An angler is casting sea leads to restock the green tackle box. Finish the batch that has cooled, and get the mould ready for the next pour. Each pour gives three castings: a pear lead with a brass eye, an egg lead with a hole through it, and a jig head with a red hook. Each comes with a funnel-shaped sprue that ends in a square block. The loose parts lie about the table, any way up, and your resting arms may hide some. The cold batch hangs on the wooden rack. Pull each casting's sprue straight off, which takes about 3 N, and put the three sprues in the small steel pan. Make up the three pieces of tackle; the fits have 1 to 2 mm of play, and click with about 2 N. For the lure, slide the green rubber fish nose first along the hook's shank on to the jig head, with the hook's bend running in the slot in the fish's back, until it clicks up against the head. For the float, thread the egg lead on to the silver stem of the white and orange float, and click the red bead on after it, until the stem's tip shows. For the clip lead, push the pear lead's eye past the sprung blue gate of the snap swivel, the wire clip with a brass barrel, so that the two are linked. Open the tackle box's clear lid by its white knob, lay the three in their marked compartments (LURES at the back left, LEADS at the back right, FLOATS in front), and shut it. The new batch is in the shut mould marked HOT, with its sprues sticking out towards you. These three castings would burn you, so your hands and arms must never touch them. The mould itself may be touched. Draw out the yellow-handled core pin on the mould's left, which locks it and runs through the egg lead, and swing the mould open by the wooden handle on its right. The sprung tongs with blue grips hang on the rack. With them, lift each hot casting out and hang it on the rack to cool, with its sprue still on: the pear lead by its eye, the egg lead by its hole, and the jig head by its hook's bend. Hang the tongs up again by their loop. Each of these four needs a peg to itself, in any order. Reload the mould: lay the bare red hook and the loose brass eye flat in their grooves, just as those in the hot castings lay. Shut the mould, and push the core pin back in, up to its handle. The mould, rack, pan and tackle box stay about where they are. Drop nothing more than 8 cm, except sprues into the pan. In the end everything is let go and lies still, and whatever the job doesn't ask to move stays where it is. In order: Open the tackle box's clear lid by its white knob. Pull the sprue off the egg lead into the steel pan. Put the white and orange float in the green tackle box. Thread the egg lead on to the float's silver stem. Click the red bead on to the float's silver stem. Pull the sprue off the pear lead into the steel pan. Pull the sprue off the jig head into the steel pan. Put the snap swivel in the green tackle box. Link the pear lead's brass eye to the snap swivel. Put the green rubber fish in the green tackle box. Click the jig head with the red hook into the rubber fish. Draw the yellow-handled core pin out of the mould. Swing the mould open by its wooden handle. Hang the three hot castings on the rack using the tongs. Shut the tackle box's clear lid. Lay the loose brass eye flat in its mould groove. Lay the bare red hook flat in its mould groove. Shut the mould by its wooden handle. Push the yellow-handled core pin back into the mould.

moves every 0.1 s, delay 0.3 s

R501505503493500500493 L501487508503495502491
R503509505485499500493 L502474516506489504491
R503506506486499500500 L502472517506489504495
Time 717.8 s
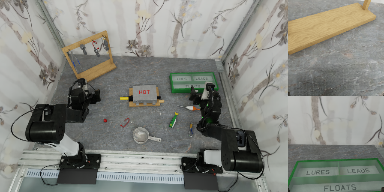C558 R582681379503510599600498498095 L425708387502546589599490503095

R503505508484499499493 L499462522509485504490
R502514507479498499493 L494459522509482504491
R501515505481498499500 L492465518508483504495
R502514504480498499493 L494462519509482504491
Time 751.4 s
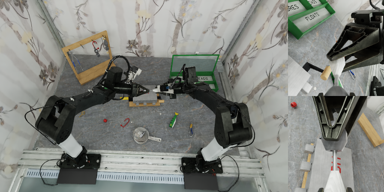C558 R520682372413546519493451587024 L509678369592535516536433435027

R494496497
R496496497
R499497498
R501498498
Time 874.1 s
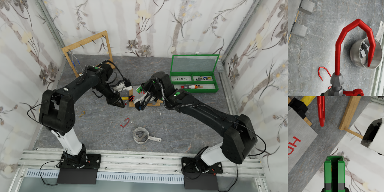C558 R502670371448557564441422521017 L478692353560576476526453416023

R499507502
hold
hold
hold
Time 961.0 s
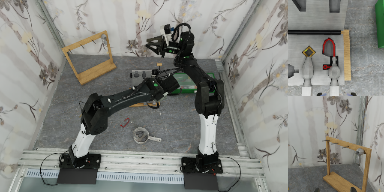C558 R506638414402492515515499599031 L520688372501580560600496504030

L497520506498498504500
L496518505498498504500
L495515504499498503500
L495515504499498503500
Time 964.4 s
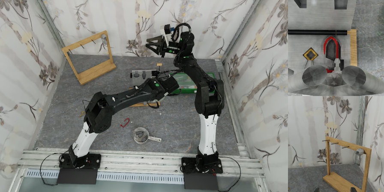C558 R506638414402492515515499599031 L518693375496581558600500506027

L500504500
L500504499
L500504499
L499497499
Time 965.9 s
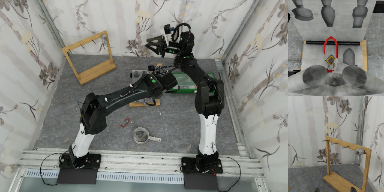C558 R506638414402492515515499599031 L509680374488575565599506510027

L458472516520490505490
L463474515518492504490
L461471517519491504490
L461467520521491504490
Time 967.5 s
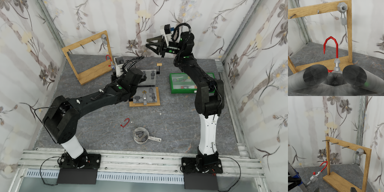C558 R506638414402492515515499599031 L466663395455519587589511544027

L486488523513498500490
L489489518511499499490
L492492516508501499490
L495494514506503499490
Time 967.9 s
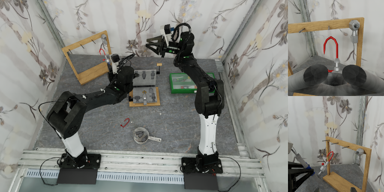C558 R506638414402492515515499599031 L459662402448505585585507552027

L496496514504504499490
L497498514503504499490
L499499514503505499490
L500499515503505499490
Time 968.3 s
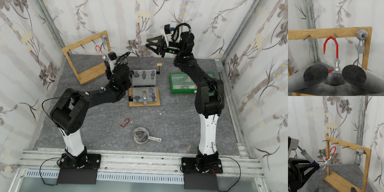C558 R506638414402492515515499599031 L455661406444500583583504556027

L500498515503505499490
L501496513503505499490
L503494511503505498490
L505493509503505498490
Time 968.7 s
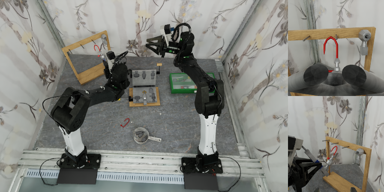C558 R506638414402492515515499599031 L452662408444500583583504556027

L505493509504505498490
L505493509503504498490
L505493509503504498490
L504494507503504498490
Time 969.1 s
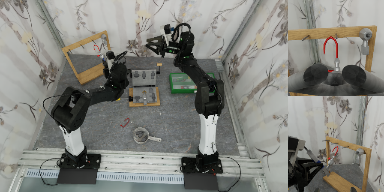C558 R506638414402492515515499599031 L452662409444500583583505556027

L502497504502503499490
L501499502
hold
hold
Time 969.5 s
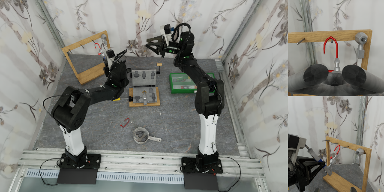C558 R506638414402492515515499599031 L453661410447499585585503553027

hold
hold
hold
L495503506500498500490
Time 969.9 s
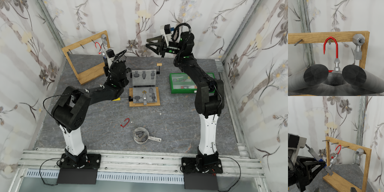C558 R506638414402492515515499599031 L453660411448498585585502552027

L490505512500496500490
L490504512500496500490
L491501512500496500490
L494497510501497499490
L495497510501497499490
L494500509
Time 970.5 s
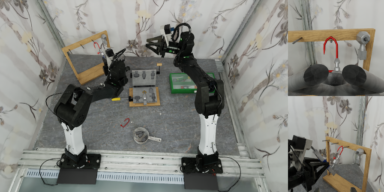C558 R506638414402492515515499599031 L451663414445499584584502555027

L496501506
L497503505
L498504505499499500490
L498506506499498500490
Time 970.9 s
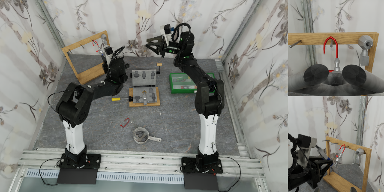C558 R506638414402492515515499599031 L449662417443498582582501557027

L498505507
L498503504
L498500502
hold
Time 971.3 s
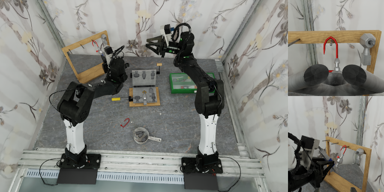C558 R506638414402492515515499599031 L448664419442498582582502558027

hold
hold
hold
hold
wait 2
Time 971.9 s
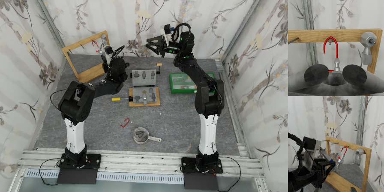C558 R506638414402492515515499599031 L448664420442498581581502558027

hold
hold
hold
hold
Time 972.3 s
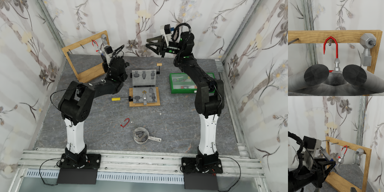C558 R506638414402492515515499599031 L448664420442498581581501558027

hold
hold
L500499499500500500509
hold
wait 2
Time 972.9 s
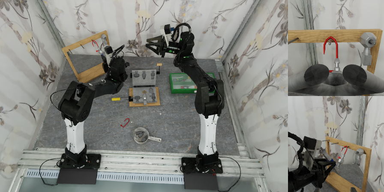C558 R506638414402492515515499599031 L448664420442499581581502558027

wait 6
L495506507
L489512514
L484517522
L483519526
L489514519
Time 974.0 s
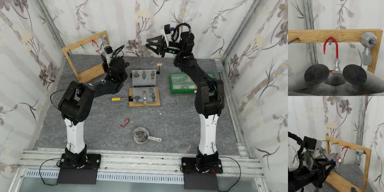C558 R506638414402492515515499599031 L447665420442499581581502558027

L497516511
L502518505
L503522504
L503524503
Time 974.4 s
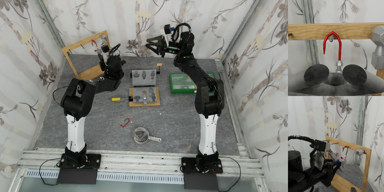C558 R506638414402492515515499599031 L442669427440499580580502560027

L504526500497501502500
L505523497497501502500
L506519495
L508516494
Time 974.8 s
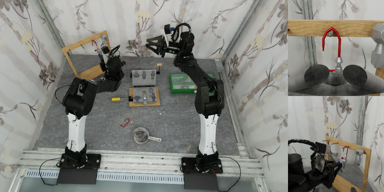C558 R506638414402492515515499599031 L442672428441498580580500559027

L508516494
L508517494
L507515495
L505514496
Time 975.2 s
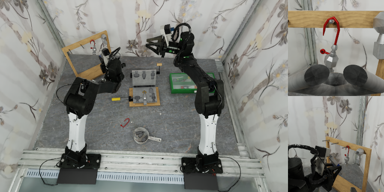C558 R506638414402492515515499599031 L442674427441498580580500559027

L504512497
L504512497
L504513498498501502490
L504513498497501502490
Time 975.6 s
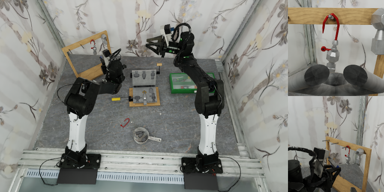C558 R506638414402492515515499599031 L443675426441498581581499559027

L504511498497501502477
L503506499498501501480
L501501499500500500481
L500500500500500500481
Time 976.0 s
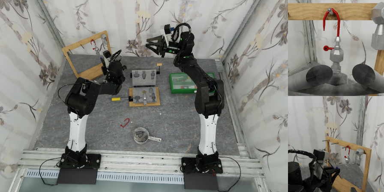C558 R506638414402492515515499599031 L443677426441498581581501559021

L499500500500500500481
hold
hold
hold
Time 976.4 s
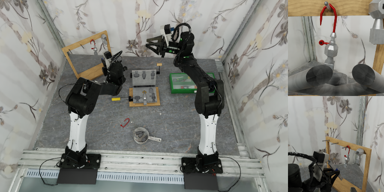C558 R506638414402492515515499599031 L444678425442498581581502558020

hold
hold
hold
hold
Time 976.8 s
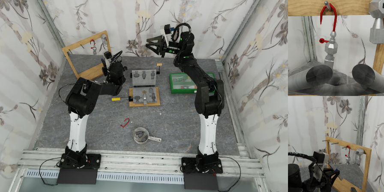C558 R506638414402492515515499599031 L444678425442499581581502558020

hold
hold
hold
hold
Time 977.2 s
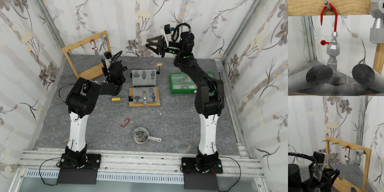C558 R506638414402492515515499599031 L444678425442499581581502558020

hold
hold
hold
hold
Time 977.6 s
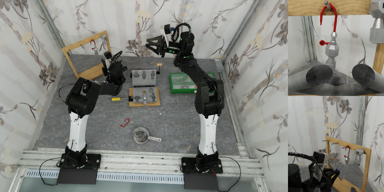C558 R506638414402492515515499599031 L444678425442499581581502558020

hold
hold
hold
hold
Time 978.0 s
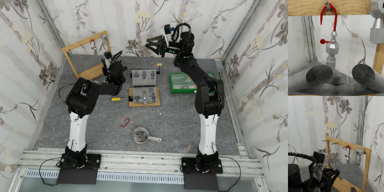C558 R506638414402492515515499599031 L444678425442499581581502558020

hold
hold
hold
hold
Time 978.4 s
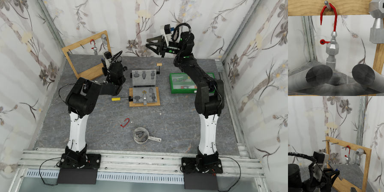C558 R506638414402492515515499599031 L444678425442499581581502558020

hold
hold
hold
hold
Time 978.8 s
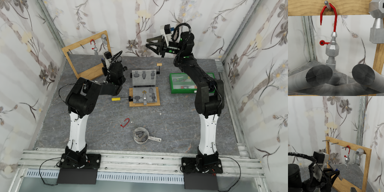C558 R506638414402492515515499599031 L444678425442499581581502558020

hold
hold
hold
hold
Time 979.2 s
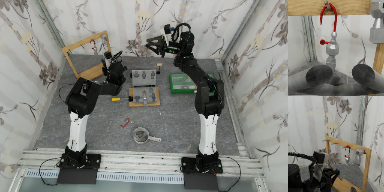C558 R506638414402492515515499599031 L444678425442499581581502558020

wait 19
L508500487
L515501474499501499490
L516498473
L511487467500502496490
L502481463500503494490
L496484455497503493490
L497487469499502494490
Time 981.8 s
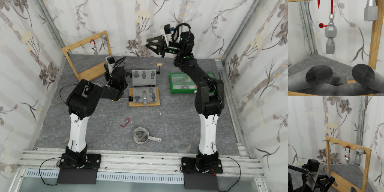C558 R506638414402492515515499599031 L449683419444502583583507555020

L500494470497503494490
L502501467494505495490
L500503457491506495490
L501497469495505495490
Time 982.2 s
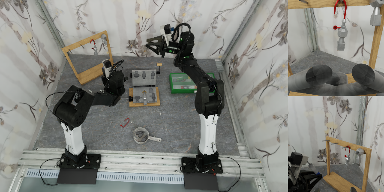C558 R506638414402492515515499599031 L447678407447506585585504553020

L505497469494505494490
L509503466491507494490
L512506459488508495490
L516504459488509493490
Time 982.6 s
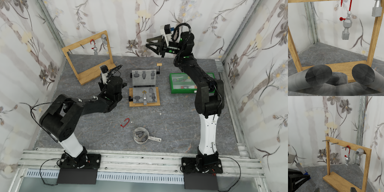C558 R506638414402492515515499599031 L447678396452513587588503548020

L519506460486509493490
L520510462484509494490
L525510465483509495490
L529505469484508494490
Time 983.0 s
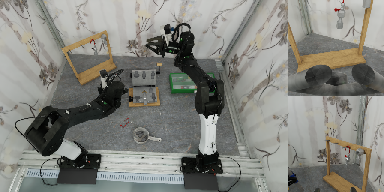C558 R506638414402492515515499599031 L452676384462523590592501539020

L530501473486507493490
L531501477486507493490
L533501481486507493490
L535501485487507494490
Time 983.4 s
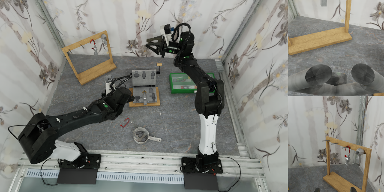C558 R506638414402492515515499599031 L462679374475539589596501527020

L538503491487507495490
L539505496487506496490
L541503500488506496490
L543501503489506496490
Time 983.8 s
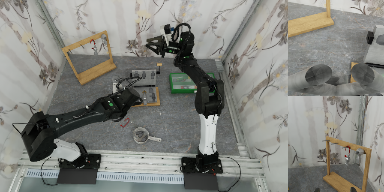C558 R506638414402492515515499599031 L474678368487551585598496517020

L543500504490506496490
L541500505490506496490
L530500503492504497490
L525503503493504498490
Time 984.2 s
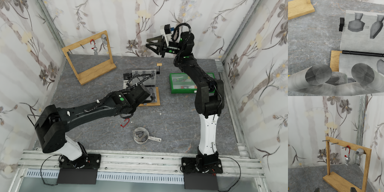C558 R506638414402492515515499599031 L489679369496560580599493511020

L522505503494503500490
L522506504494503500490
L520505503495502500490
L512503501496501500490
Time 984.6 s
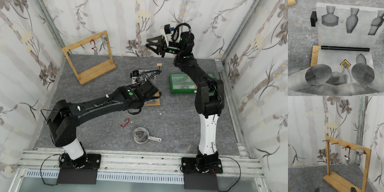C558 R506638414402492515515499599031 L499679371502566575599490506020

L506504500497500501490
L502505501498499502490
L501507502498499503490
L501507503498499503490
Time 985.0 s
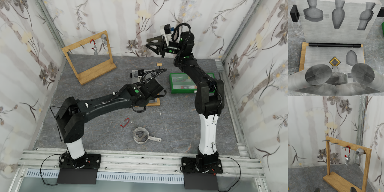C558 R506638414402492515515499599031 L505682372504570571599490504020

L501507503499499503490
L501506504
L501504503499499502490
L500501503
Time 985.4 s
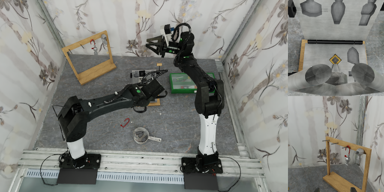C558 R506638414402492515515499599031 L505685372503572570600492504020

L501499503
L501497503
L501497502
L500498502
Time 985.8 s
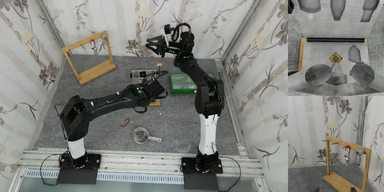C558 R506638414402492515515499599031 L505687372502572569600494504020

hold
hold
hold
hold
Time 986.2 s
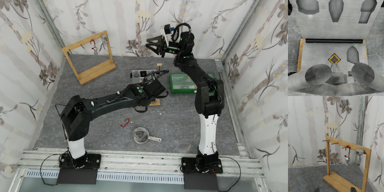C558 R506638414402492515515499599031 L506686372502572569600494504020

hold
hold
hold
hold
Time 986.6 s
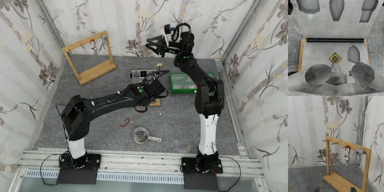C558 R506638414402492515515499599031 L506686372501573569600494504020

hold
hold
L499499501501499500514
L500499501501499500508
L500500501501500500506
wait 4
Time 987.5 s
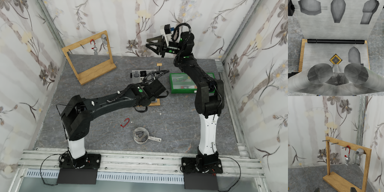C558 R506638414402492515515499599031 L505686372501572569600494505030

hold
hold
hold
L499502499
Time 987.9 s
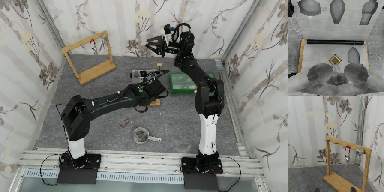C558 R506638414402492515515499599031 L506686372501572570600494505030

L498502499
L498501499
hold
hold
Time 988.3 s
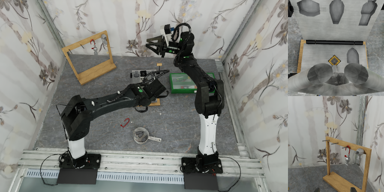C558 R506638414402492515515499599031 L506686372501572570600494505030

hold
L500504501499499501500
L500509503498499502500
L500509503
L500512503498499502500
L500510504498499502500
